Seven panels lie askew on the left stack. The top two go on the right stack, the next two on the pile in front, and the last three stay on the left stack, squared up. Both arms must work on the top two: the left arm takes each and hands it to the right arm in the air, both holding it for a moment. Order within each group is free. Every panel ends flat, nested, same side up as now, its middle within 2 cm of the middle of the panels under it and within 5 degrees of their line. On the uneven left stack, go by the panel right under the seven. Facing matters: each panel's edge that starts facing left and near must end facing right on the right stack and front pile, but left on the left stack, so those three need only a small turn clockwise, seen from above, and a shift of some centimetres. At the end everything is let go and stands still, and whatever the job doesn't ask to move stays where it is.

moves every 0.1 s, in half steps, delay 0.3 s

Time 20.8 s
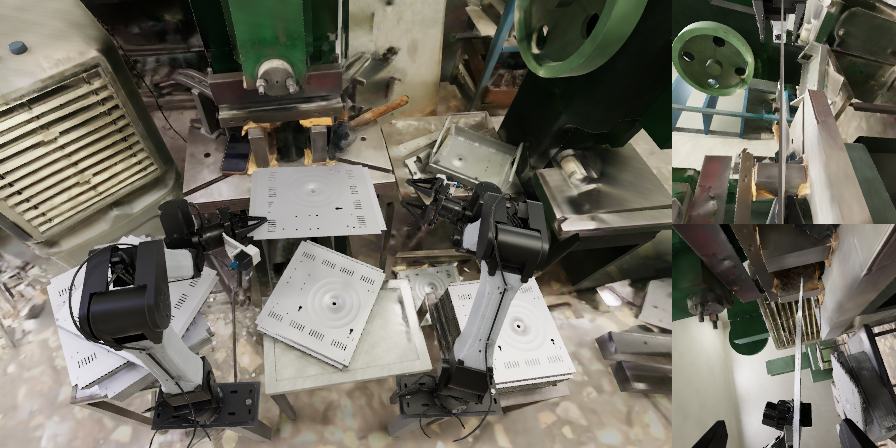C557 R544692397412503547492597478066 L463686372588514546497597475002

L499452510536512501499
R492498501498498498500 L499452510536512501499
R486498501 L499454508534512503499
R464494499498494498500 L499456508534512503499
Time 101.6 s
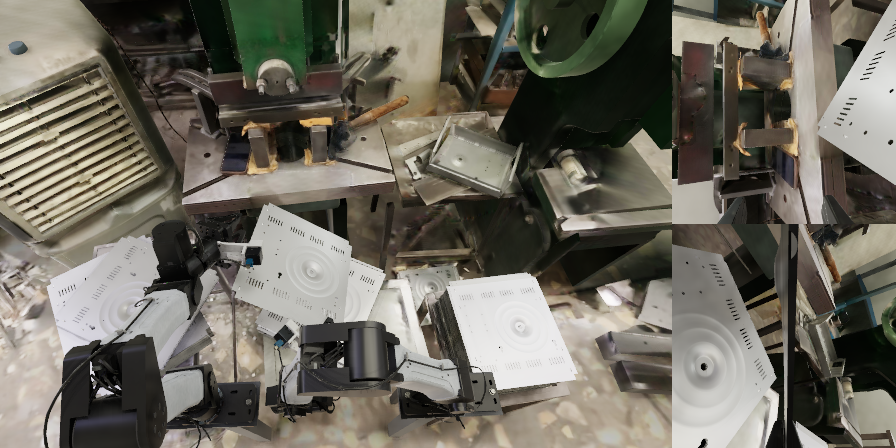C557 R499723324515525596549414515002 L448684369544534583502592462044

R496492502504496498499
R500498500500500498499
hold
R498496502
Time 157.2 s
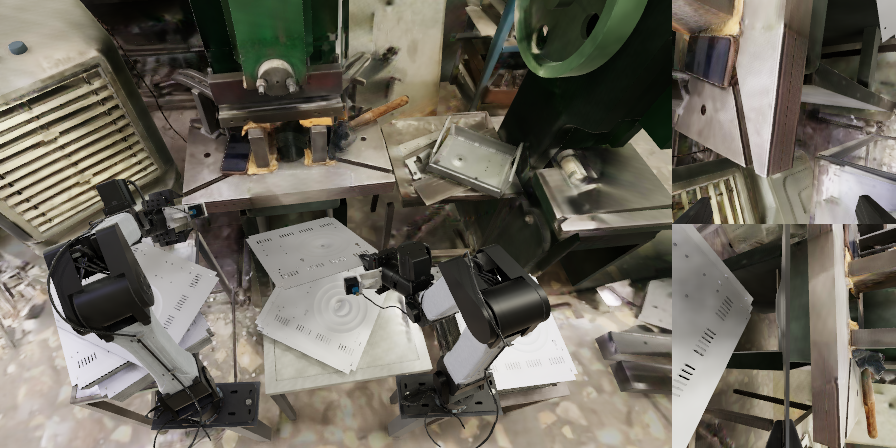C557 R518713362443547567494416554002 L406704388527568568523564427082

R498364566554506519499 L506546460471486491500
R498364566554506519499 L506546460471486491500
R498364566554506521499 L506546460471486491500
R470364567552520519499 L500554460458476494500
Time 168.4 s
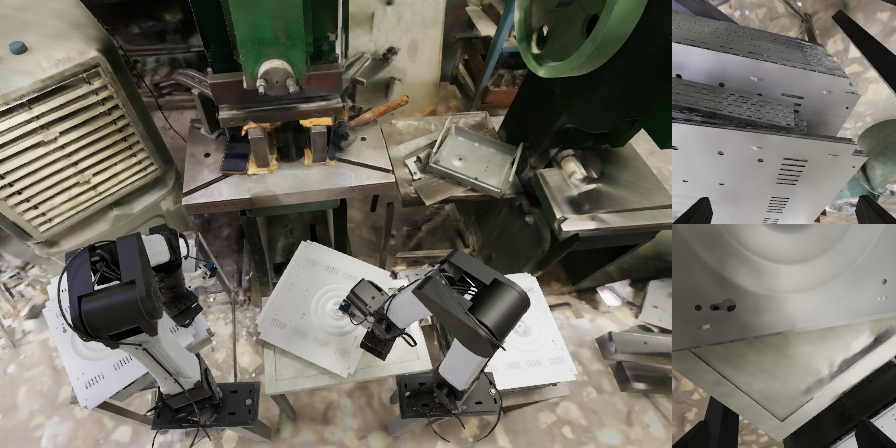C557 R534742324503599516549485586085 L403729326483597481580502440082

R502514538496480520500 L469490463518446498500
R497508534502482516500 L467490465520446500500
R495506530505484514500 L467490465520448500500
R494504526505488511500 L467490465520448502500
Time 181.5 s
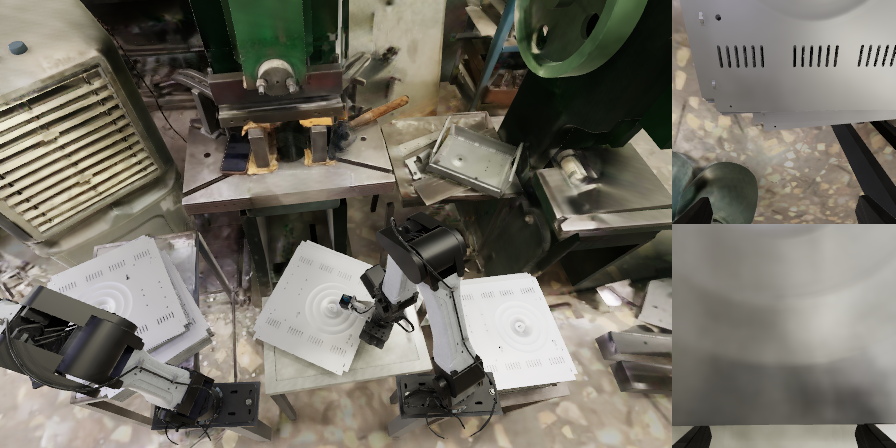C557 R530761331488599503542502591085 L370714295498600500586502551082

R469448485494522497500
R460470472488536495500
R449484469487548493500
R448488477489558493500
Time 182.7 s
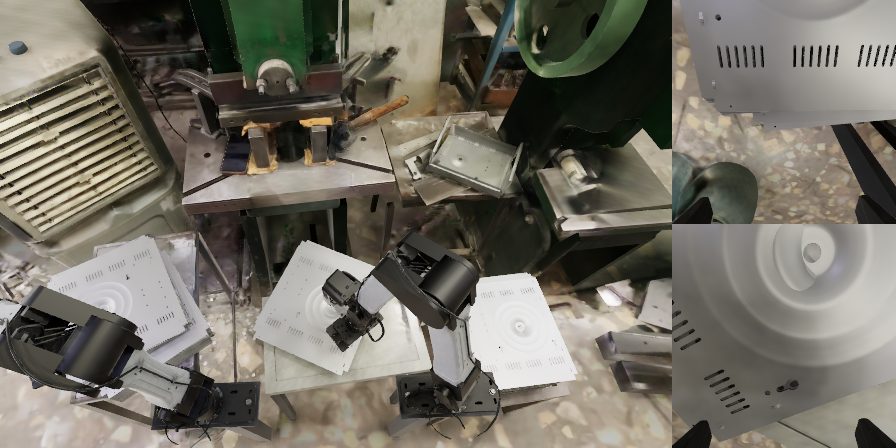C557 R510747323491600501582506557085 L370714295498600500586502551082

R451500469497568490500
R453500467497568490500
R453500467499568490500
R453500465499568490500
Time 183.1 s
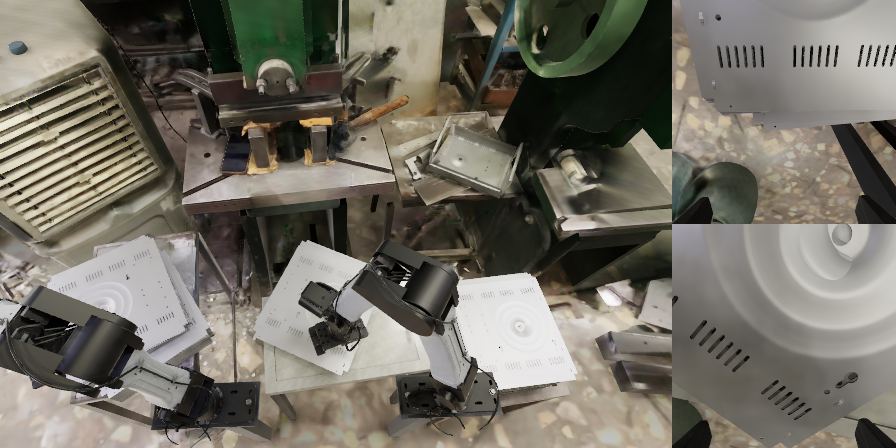C557 R500747317494600499595506531085 L370714295498600500586502551082

R453498463499568490500
R453498463499566490500
R455498462499566488500
R456498460499566488500
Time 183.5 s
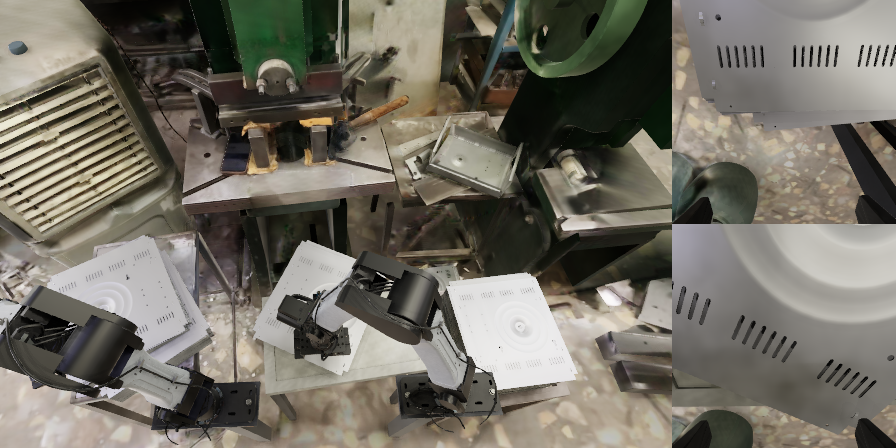C557 R491748311496600497600504502085 L370714295498600500586502551082

R465508465499558490500
R477516470499550490500
R492534481501534490500
R499546490501522492500
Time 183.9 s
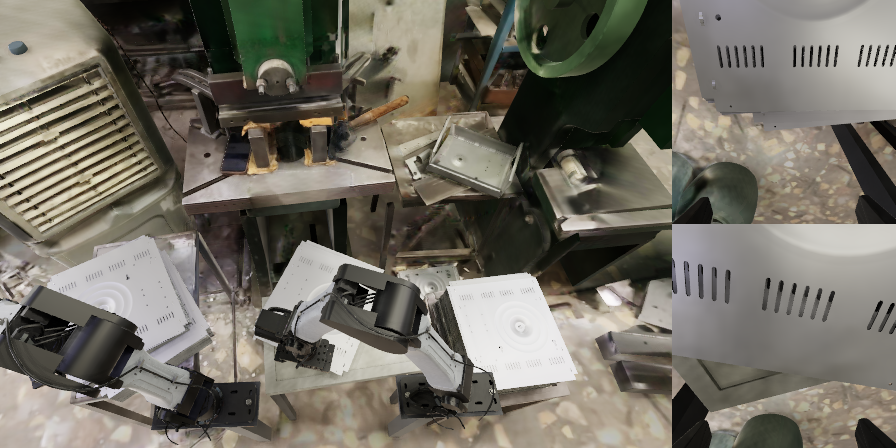C557 R481747305497600496596502473085 L370714295498600500586502551082

R500552496503512494500
R494554501504508498500
R489544505506504503500
R485534509506502505500
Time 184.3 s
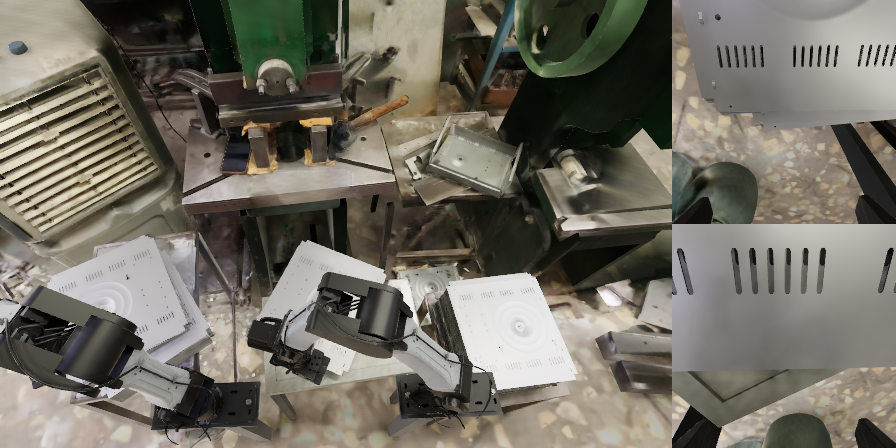C557 R481753302501600495592497461085 L370714295499600500586501551082

R490518519506500505500
R497510530
R506504539
R515502550
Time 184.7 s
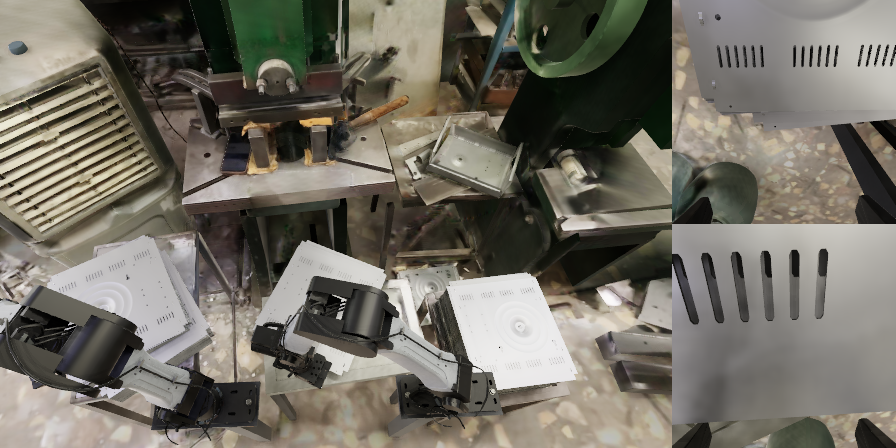C557 R482760302501600495591496459085 L370714295499600500586501551082

R520502546
R520502540504496496500
R518502526505496494500
R516502520507496495500
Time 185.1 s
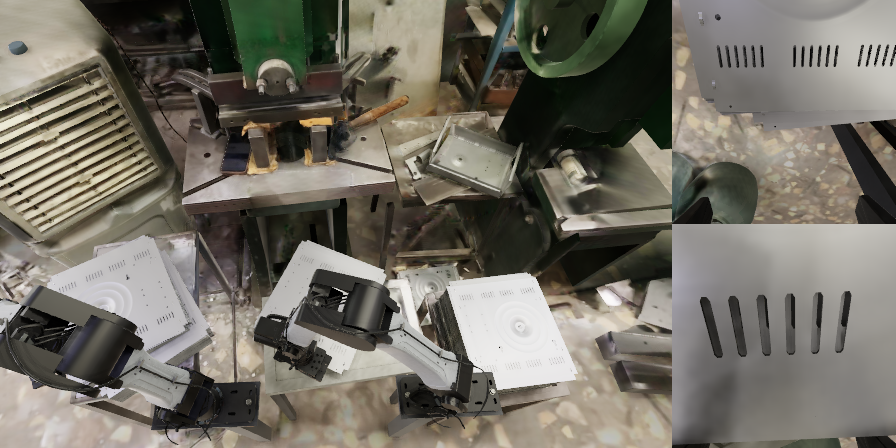C557 R482761308499600494591499458085 L370714295499600500586501551082

R513500509507498495500
R510500503507498495500
R503494488507500495500
R496488476507500495500
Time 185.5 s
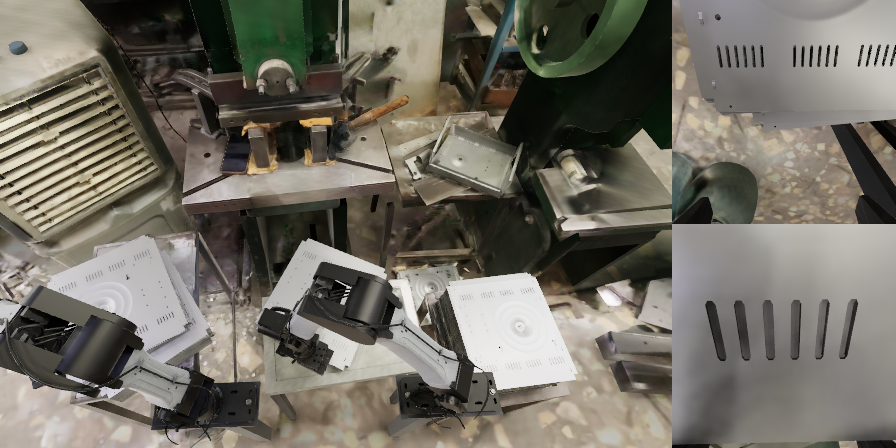C557 R483761309498600494591499459085 L370714295499600500586501551082

R494466473507500495500
R492444473507500495500
R495420487507500495500
R496404500508502497500
R500412504508502497500
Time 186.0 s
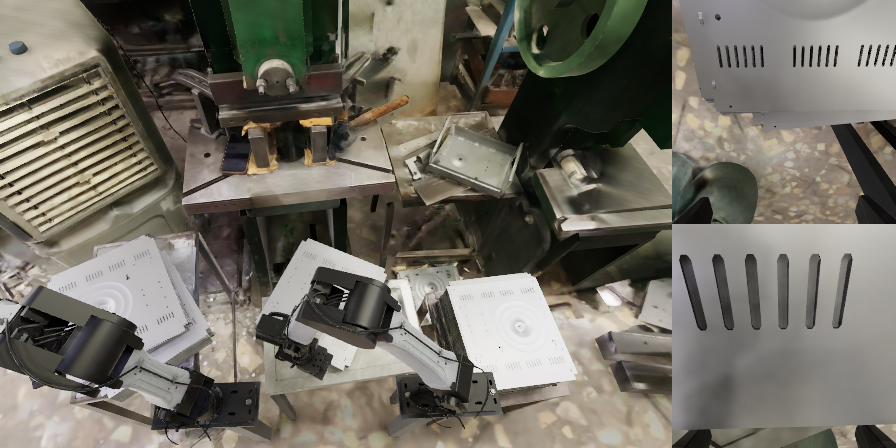C557 R482760306500600493591497459085 L370714295499600500586501551082

R504424502507500495500
R508446503507500495500
R506460503507500495500
R502470504508500497500
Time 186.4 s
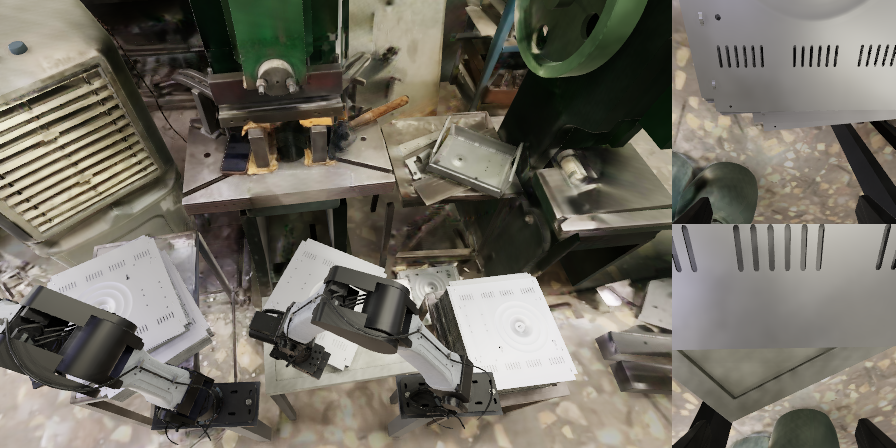C557 R481748305499600493591499459085 L370714295499600500586501551082

R497476506508500497500
R495478506508500499500
R493478507508498501500
R491478507508498501500
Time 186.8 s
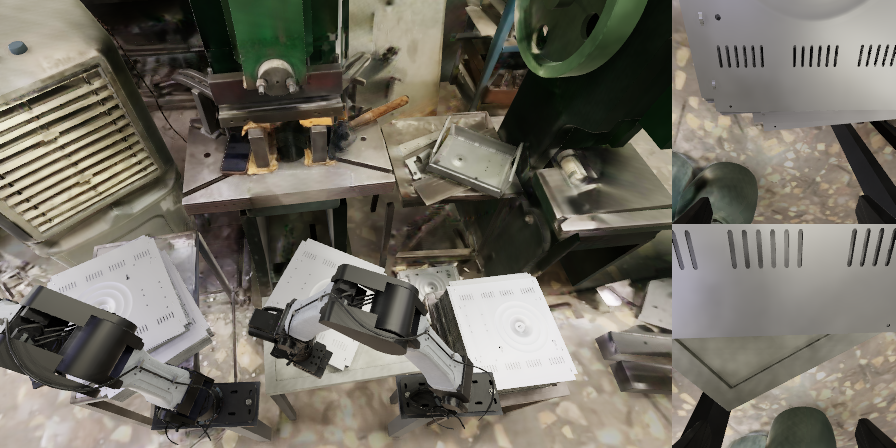C557 R482745304501600493591496458085 L370714295499600500586501551082

R491478507508498501500
R491478507510498501500
R489478507510498501500
R489478507510498501500
R489478509510498501500
R489478509510498501500
R489478509510498501500
R489478509510498501500
R489478509510498501500
R489480507508500503500
R493486505
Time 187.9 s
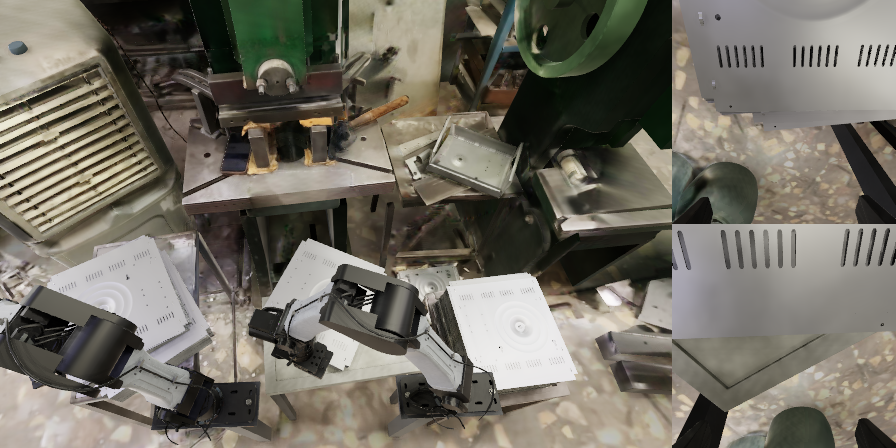C557 R483745304502600493591495459085 L370714295499600500586501551082

R500496504
hold
hold
hold
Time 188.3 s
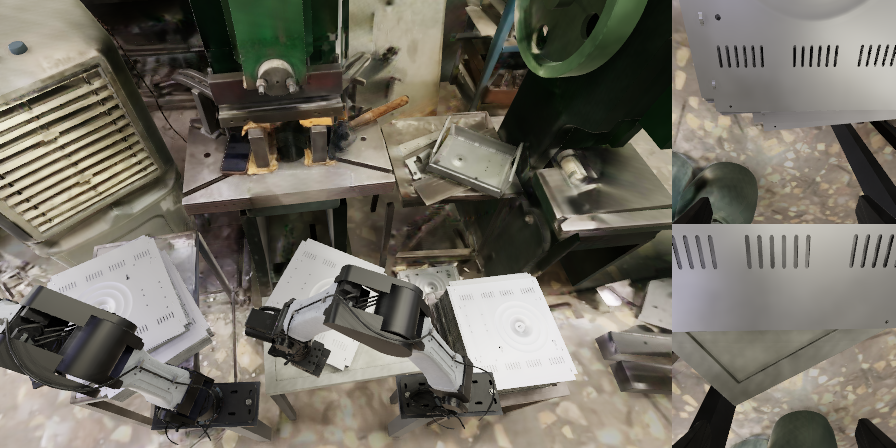C557 R481742305500600496591498459085 L370714295499600500586501551082

hold
hold
hold
hold
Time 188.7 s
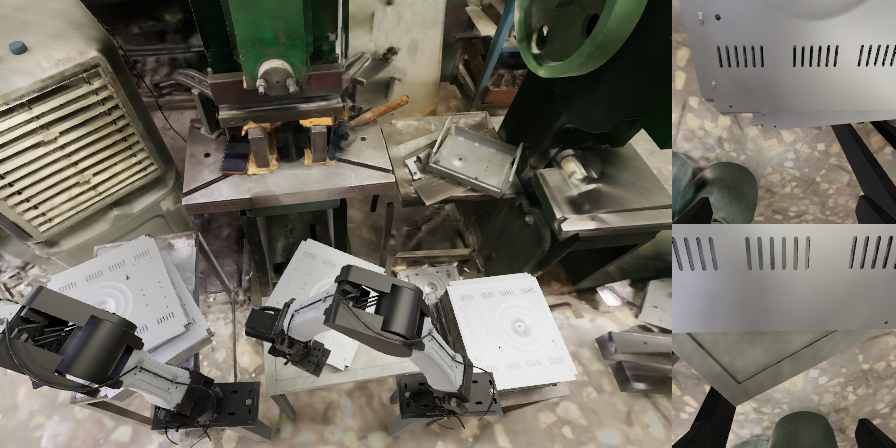C557 R481742305500600496591498459085 L370714295499600500586501551082

hold
hold
hold
hold
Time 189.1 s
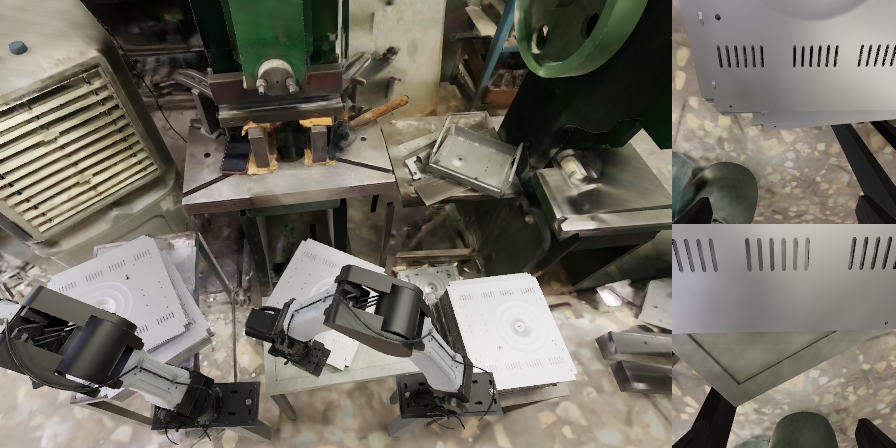C557 R481742305500600497591498459085 L370714295499600500586501551082

hold
hold
hold
hold
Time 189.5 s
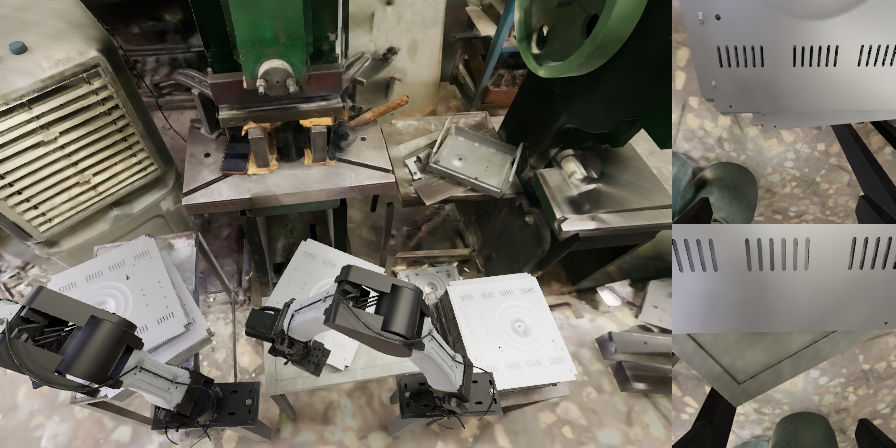C557 R481742305500600497591498459085 L370714295499600500586501551082

done
